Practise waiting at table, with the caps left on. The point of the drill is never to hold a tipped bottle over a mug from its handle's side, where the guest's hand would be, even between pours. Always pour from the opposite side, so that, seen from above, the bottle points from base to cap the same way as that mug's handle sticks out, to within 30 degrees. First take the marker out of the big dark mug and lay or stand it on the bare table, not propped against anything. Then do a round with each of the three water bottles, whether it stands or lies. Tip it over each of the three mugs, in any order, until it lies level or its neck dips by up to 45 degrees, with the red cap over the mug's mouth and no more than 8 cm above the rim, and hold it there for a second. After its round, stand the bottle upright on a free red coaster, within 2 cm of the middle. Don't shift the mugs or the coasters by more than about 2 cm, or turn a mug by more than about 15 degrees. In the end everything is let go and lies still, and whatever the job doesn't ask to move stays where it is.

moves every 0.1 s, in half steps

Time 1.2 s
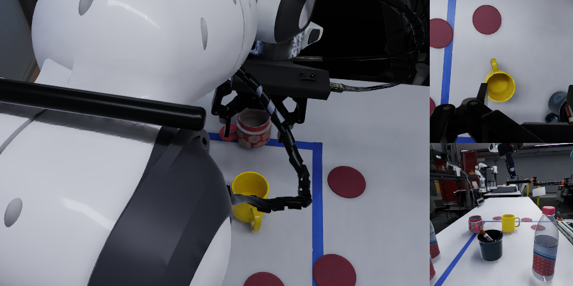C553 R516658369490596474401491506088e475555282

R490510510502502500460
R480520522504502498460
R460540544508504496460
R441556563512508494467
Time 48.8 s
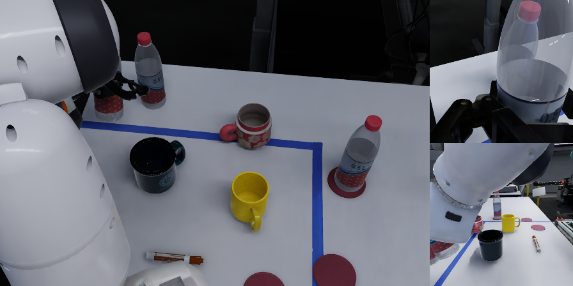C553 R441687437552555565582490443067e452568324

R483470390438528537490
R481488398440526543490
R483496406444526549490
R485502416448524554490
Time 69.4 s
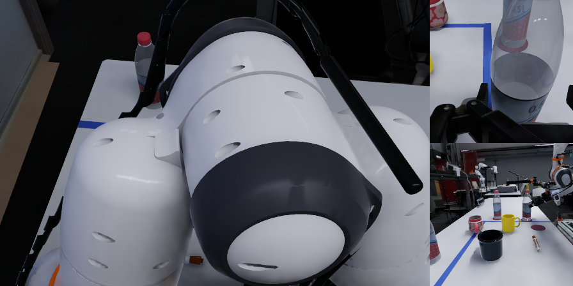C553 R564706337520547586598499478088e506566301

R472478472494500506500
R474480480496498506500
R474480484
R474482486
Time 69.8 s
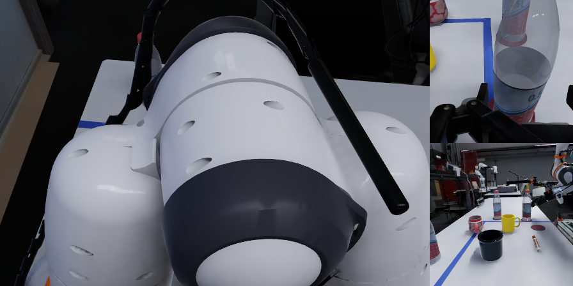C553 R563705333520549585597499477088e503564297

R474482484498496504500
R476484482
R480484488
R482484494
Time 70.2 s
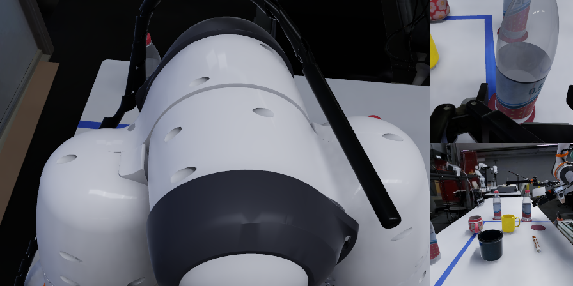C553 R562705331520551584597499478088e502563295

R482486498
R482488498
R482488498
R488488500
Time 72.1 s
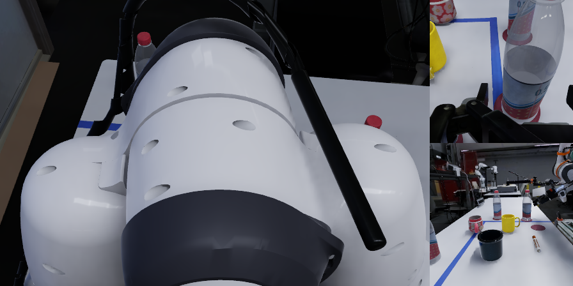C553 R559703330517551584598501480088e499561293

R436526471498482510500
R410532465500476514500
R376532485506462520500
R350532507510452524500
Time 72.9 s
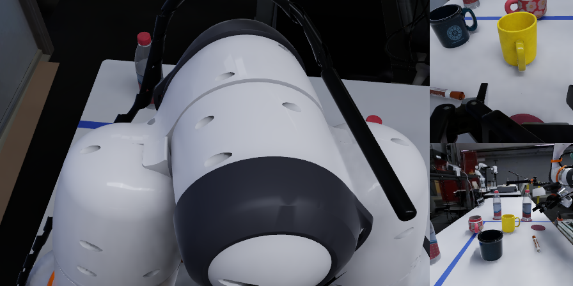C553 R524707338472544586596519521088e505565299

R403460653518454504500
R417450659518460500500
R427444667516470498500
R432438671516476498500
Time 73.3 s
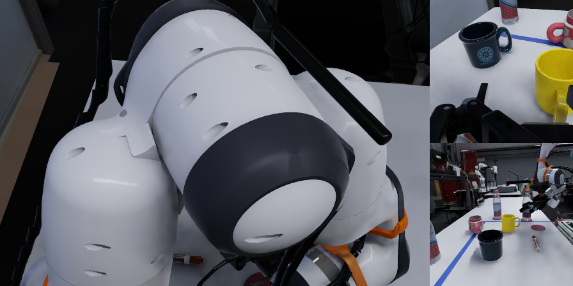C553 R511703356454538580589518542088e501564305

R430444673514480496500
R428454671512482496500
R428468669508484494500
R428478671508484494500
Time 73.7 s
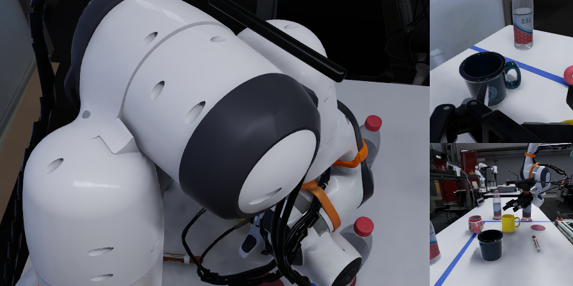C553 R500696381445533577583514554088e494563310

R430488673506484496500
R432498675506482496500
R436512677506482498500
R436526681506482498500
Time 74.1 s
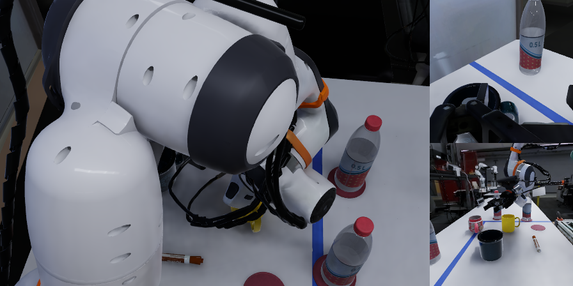C553 R488692407437531571576508564088e489566319

R438540683508482498500
R438550685508482500500
R442558673510484500500
R447564660510486502500
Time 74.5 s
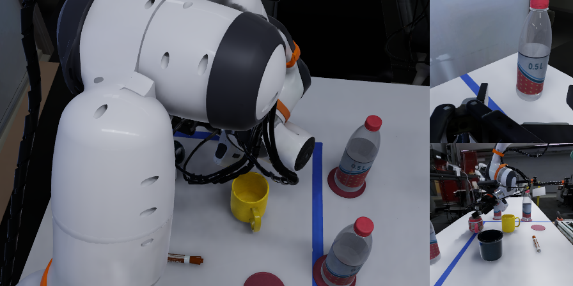C553 R479695428430529566569505572088e489573332

R457564638510488502500
R465558622510490502500
R473548600508494504500
R477536584508496504500
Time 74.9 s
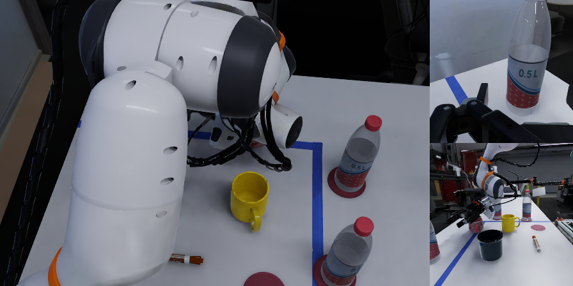C553 R473703445426527561564501577088e490585344

R483524558506500504500
R486512542504502504500
R488504528502502506500
R490500522502502506500
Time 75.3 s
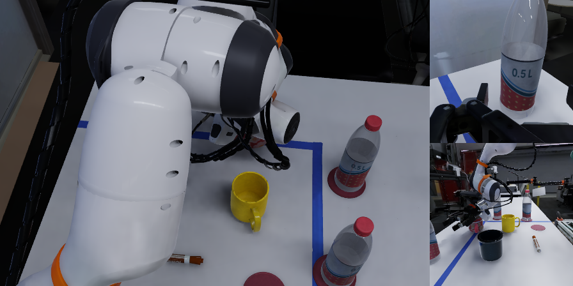C553 R473705448425527560563500578088e490589347

R488500520502502506500
R488500518502502504500
R488502514
R490502510
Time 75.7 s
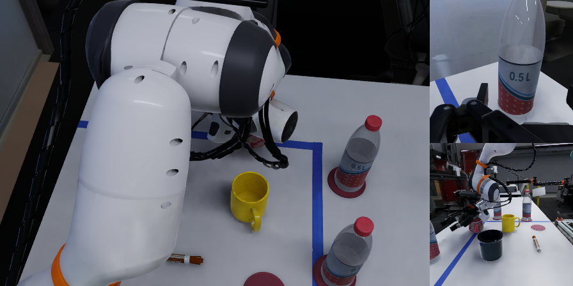C553 R472705450425525561563500577088e490590348

R496500506
R500498502
R504498500
R504498498
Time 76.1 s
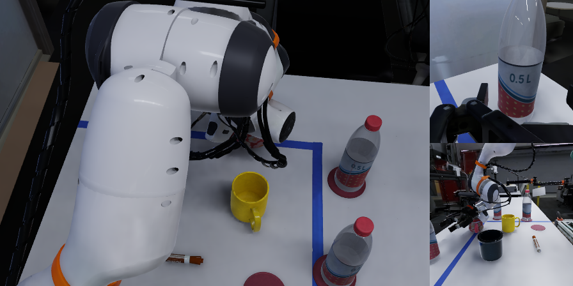C553 R471705451425525561563501577088e490591348

R504498498
R504498498
R504498498
R504498498
R502498498
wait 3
R480504512
R460508528
R436514547
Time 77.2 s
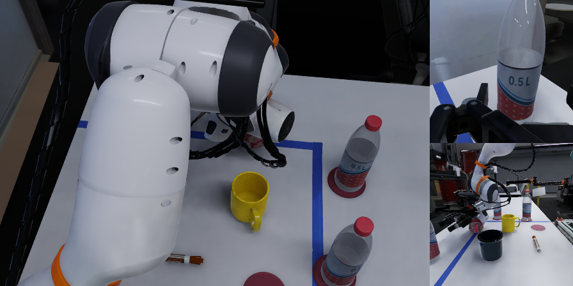C553 R470705452425524562564501577088e489591349

R419524561500500500500
R421532563
R431536559
R452534546
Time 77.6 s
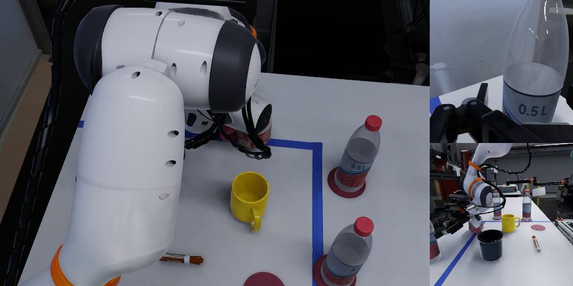C553 R458706460424522561563501578088e485594352

R470528538
R486522526
R496518518
R498516514
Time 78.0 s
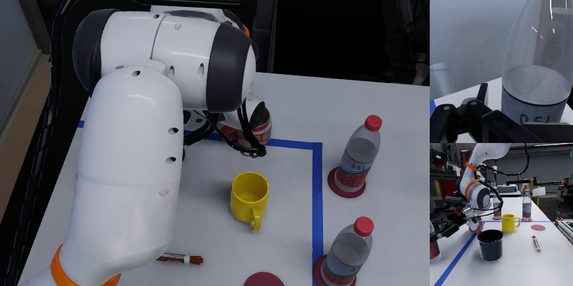C553 R456707462424522561563500578088e484596353

R498514512
R498514510
R496512508
R496508506
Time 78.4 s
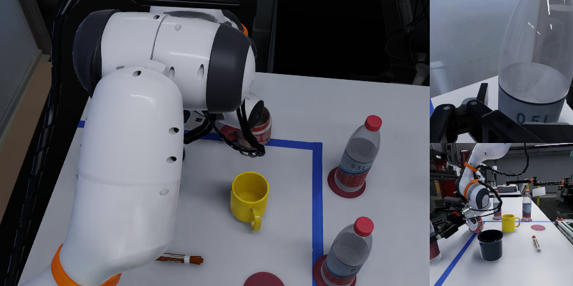C553 R456709463425524562563501577088e484597354

R496506502
hold
hold
hold
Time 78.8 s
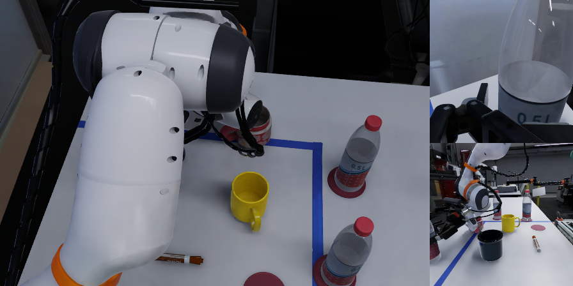C553 R455709464425524562564501577088e484597354

hold
hold
R500498500500498500460
R500498500500498500460
R500498500500498500460
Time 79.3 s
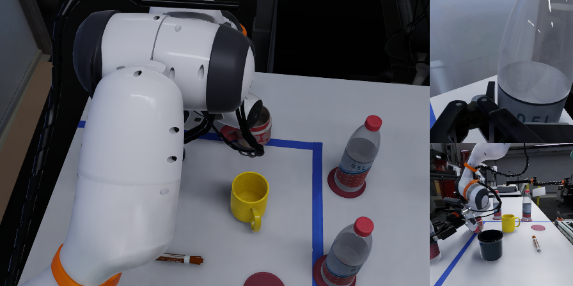C553 R455709464425524562564501577070e484597354

R500500498500498500460
R500500496500498500460
R500500496500498500460
R500500496500498500460
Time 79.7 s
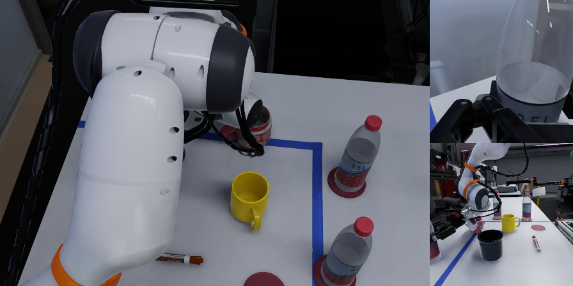C553 R455709464425524562564501577067e484597354

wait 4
R500488496
R500476496
R500452496
R500430498
R524408492506502488490
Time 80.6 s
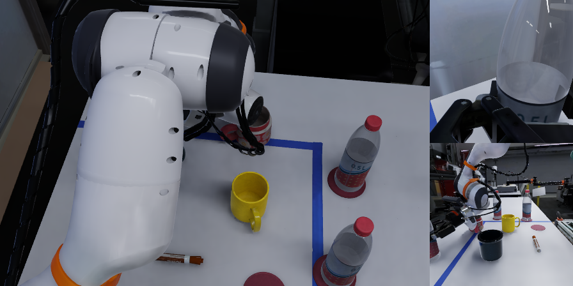C553 R455706464424524561563500578067e484596353

R548396486512502474490
R582410471518504454490
R606426459523502440490
R618448449527502430490
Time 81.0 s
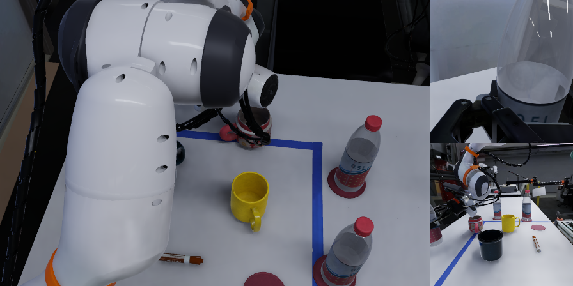C553 R466697465430532563563485577067e483588348

R621464443529500428490
R621476443529498426490
R619484443529498424490
R620486445527496422490
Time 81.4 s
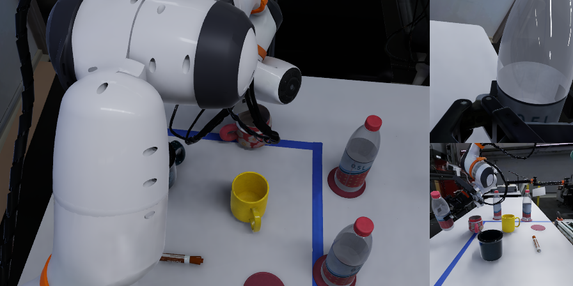C553 R486695460445546569552454572067e483581341

R620484447527496422490
R622480451527496422490
R626478453527498424490
R628478453525498424490
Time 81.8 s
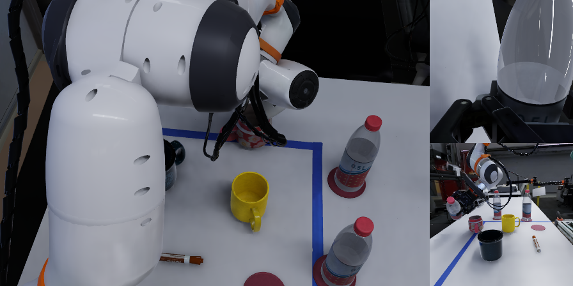C553 R507696455463556574528431566067e483577338

R630478453525498422490
R632478453523496422490
R632478453521496420490
R622480457517496426490
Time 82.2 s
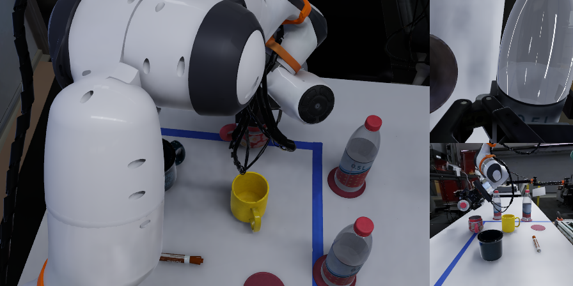C553 R531695449486557581494418557067e485576336

R612482459515498430490
R594486465511498440490
R580490469510498446490
R562494475508498458490
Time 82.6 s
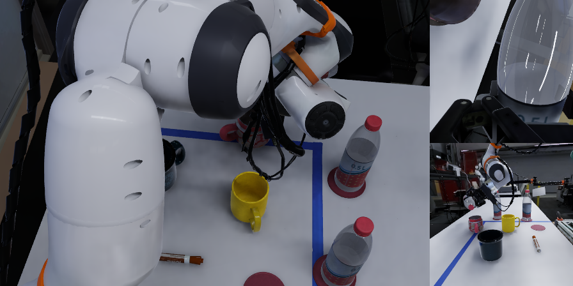C553 R546693445500554584470420552067e486576336

R548496482506500466490
R526498488504500476490
R512496494504500484490
R504496496502500488490
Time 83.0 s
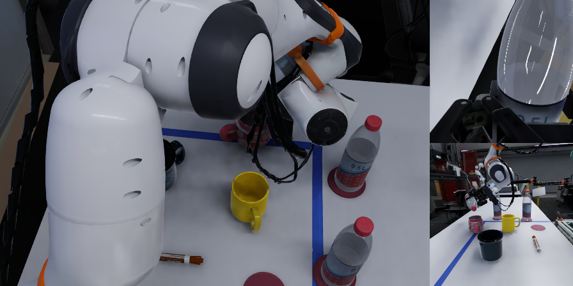C553 R550693443505553585463422551067e487577336

R502494498502500492490
R502494498502500492490
R504494496502500492490
R504494496502502494490
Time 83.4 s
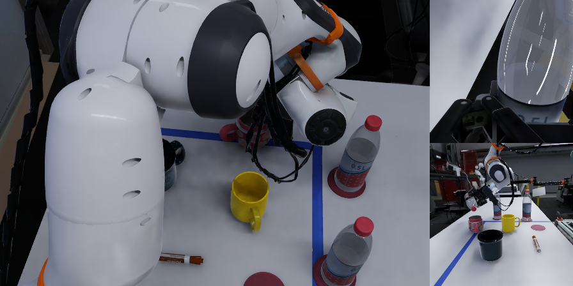C553 R550693444505553585461423550067e486577336

R502496496
R500498494
R498500494
R498498496
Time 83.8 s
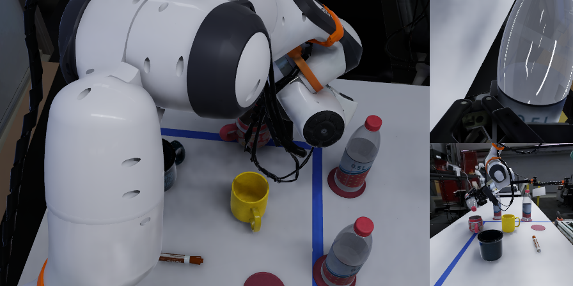C553 R551693443507552585460423550067e486577336

R498498496
R498496498
R498496498
R498496498
R498494498
R500494498
R500496498
hold
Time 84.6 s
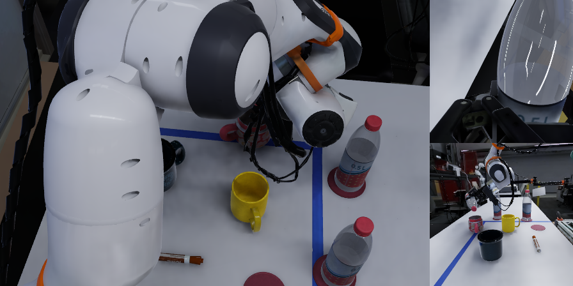C553 R551693443507552585460423550066e486576336

hold
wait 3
R484498492500494498490
R470496484500488498490
R438494469502476496490
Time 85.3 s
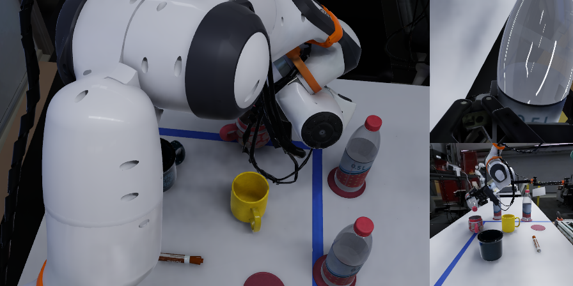C553 R549693442506553585459424550066e486575335

R412490455502466496490
R379486437502452494490
R359482421502444492490
R345478413502436490490
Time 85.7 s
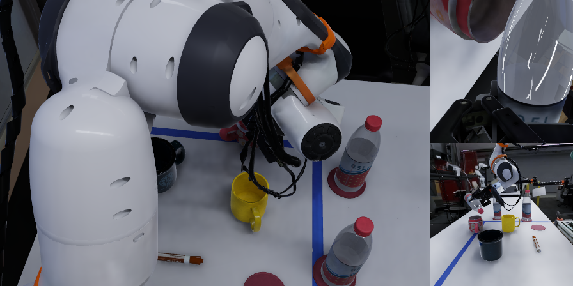C553 R537693435493553584448426543066e485571330

R337476407504430490490
R341476409504426488490
R349476409504424488490
R369478415504424486490
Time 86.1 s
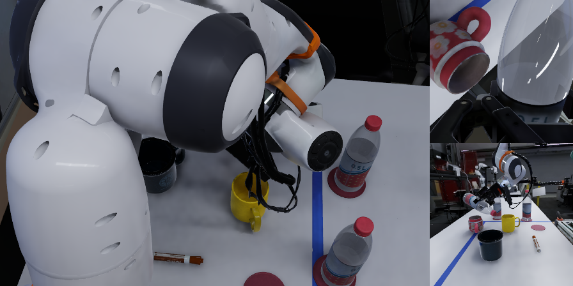C553 R515692423469555578432430522066e483565320

R385480421504424486490
R421482431502424484490
R453484436502424482490
R494488448502430482490
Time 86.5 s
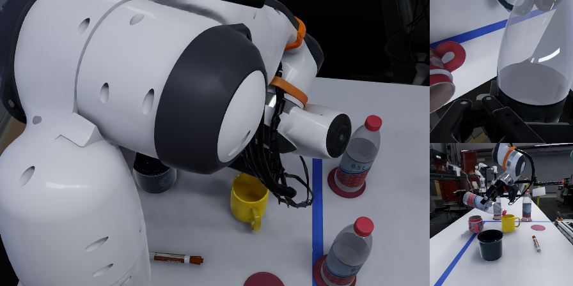C553 R500690412447559562422437493066e482562314

R524490460500436484490
R546494472500446486490
R556502479498452488490
R554512486496462490490
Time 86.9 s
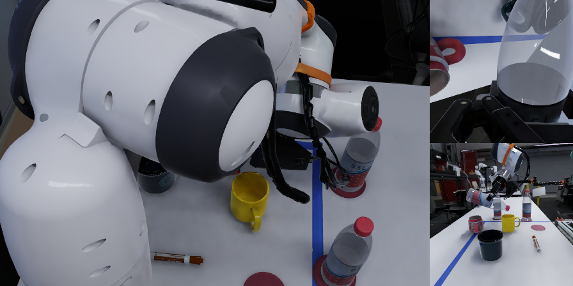C553 R505686407438563546422446469066e484562314

R546520490494468492490
R532522494492478496490
R518520496492484500490
R512518496492488502490
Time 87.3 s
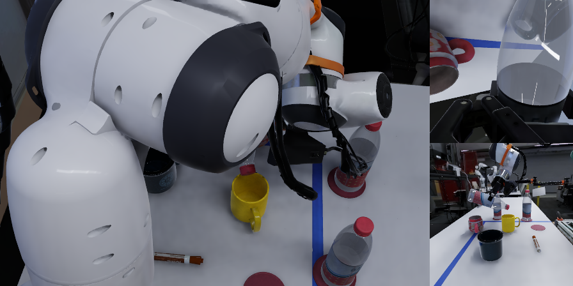C553 R508687406437566541423449463066e486564317

R508514494494490504490
R508512494494492504490
R510512494494492504490
R510510496494494502490
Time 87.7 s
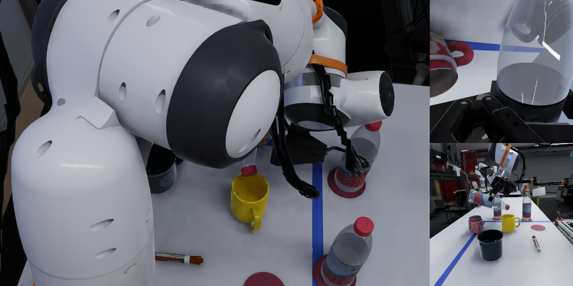C553 R509688406435566538424448461066e486565319

R508508498
R504506500
hold
hold
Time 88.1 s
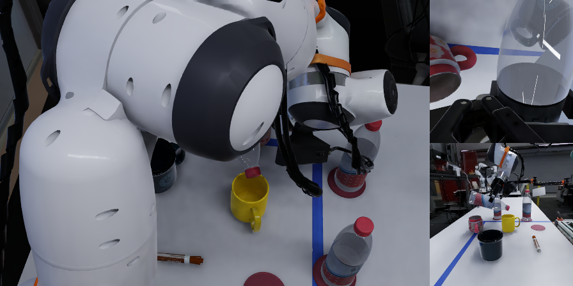C553 R510689406434566536425447460066e487566321

R498496500
R496494500
R496494500
R496496500
R496496500
R496496500
R496496500
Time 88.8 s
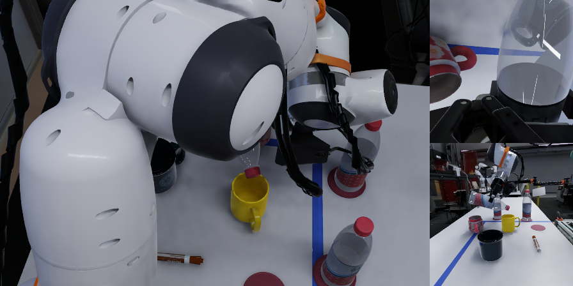C553 R510689406434566536425447461066e487566321

R496496500
R496496500
R496496500
R496496498
R498498498
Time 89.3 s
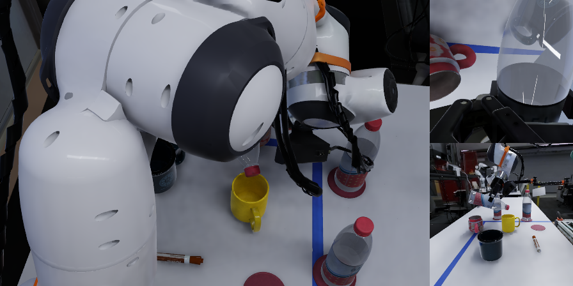C553 R510689406434566536425447461066e487566320

hold
R498502496
R498504496
R500502496
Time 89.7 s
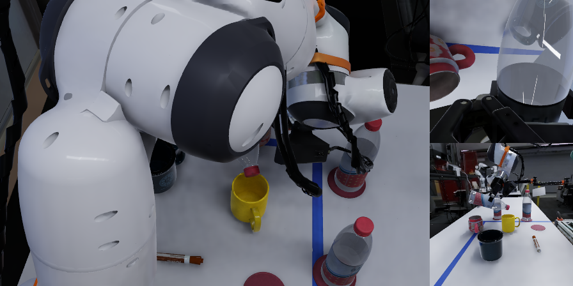C553 R509689406434566536425447461066e487566320

hold
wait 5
R486498512504496502490
R470494522508490504490
R436490543514480510490
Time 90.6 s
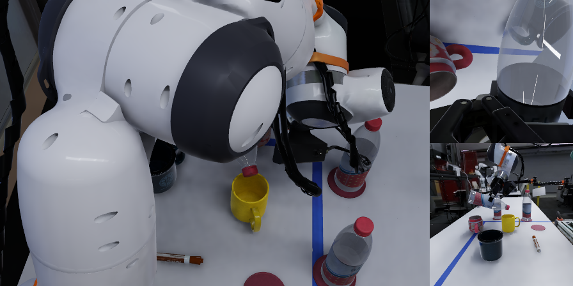C553 R507688406433565535426446459066e487566320

R409486561520468514490
R395488569528452512490
R395498573534438508490
R415512557534428500490
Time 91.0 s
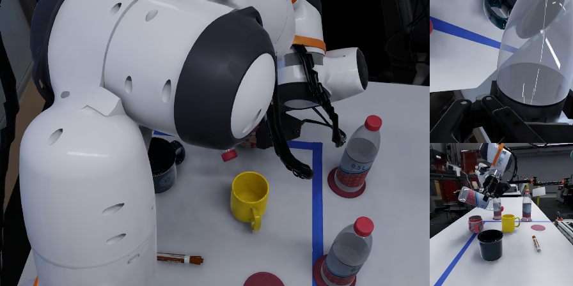C553 R491684413424559526440450438066e485567323

R434522537532422494490
R454528514530418488490
R464526500528418486490
R466524490528416486490
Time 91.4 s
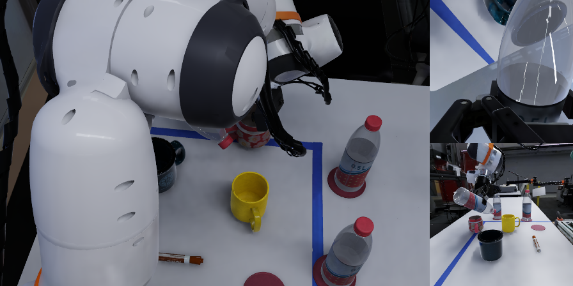C553 R483686414423563507462462416066e484570329

R464522482526416486490
R456522472522416486490
R448522464520414486490
R434524453516414484490
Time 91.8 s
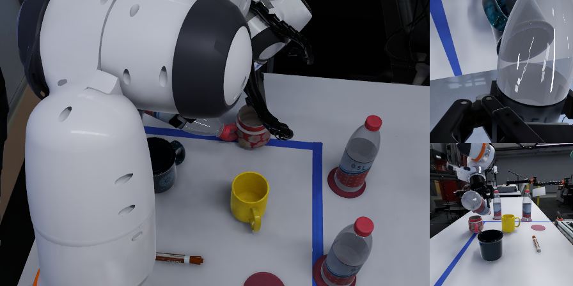C553 R476688408434573481501476403066e480571331

R423522443516414484490
R403520427512418482490
R385520411510420480490
R377518403506432482490
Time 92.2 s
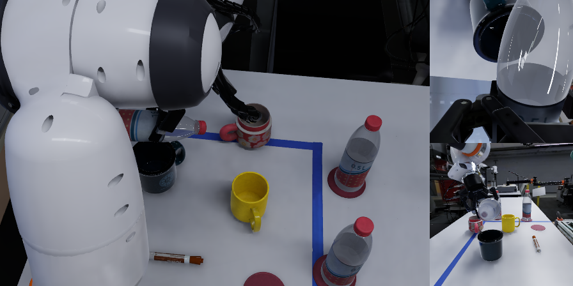C553 R462691398455580461537477410066e472569329

R379518401504444484490
R397514413502458488490
R417514423500468490490
R441510441500478492490
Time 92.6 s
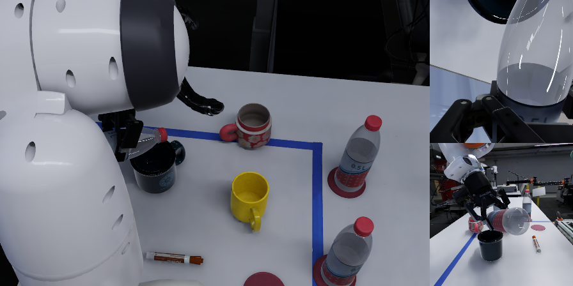C553 R446693387471583453554474420066e466565323

R456508454500484494490
R476506470500492496490
R488506482
R496504490
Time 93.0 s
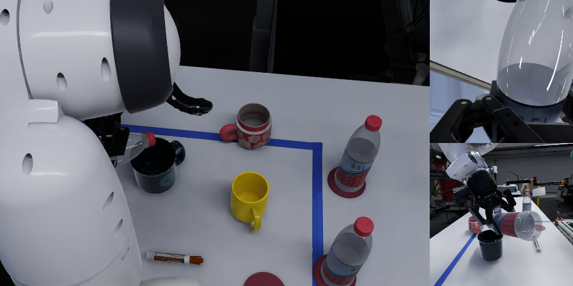C553 R441694382477584452559473424066e464564320

R498504494
R498504496
R498506496
R498504496
R498504498
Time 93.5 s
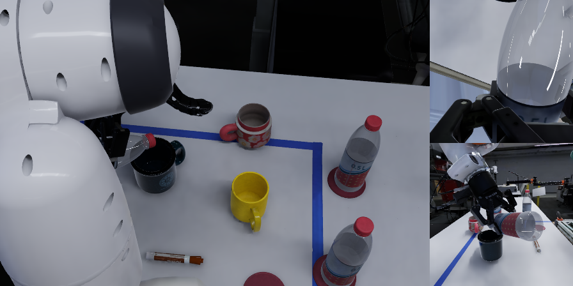C553 R441694382477584452559473424066e465564320

R498502500
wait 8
R510500494500502492490
R522500486502504484490
R546498470504508470490
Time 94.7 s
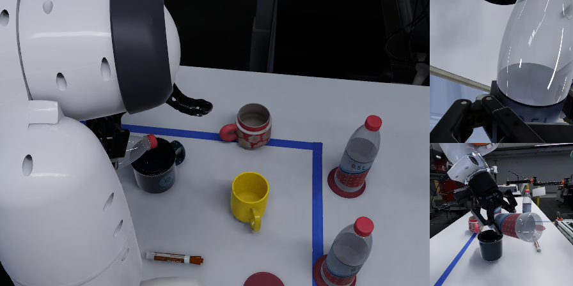C553 R442694381478585452557471423066e464564320

R564496453506510456490
R583490435507514442490
R595484421509518432490
R605482413513520426490
